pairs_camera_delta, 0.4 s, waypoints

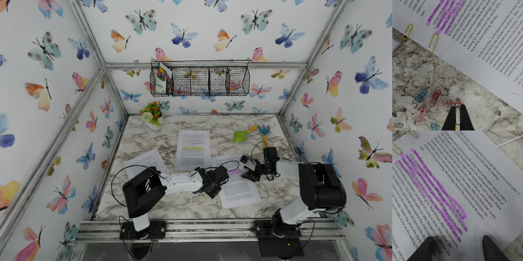R 277 234 937, -55 29 78, 44 -69 57, 59. L 80 298 846, 22 43 88, 70 56 -45, 7. Camera 890, 0 -63 -78

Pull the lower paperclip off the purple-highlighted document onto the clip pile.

R: position x=+4 y=+14 z=+12 rotation rx=-1.4 ry=+2.2 rz=-1.8 grip=-1 | L: position x=+1 y=+0 z=+0 rotation rx=+0.0 ry=+0.7 rz=+0.6 grip=-4
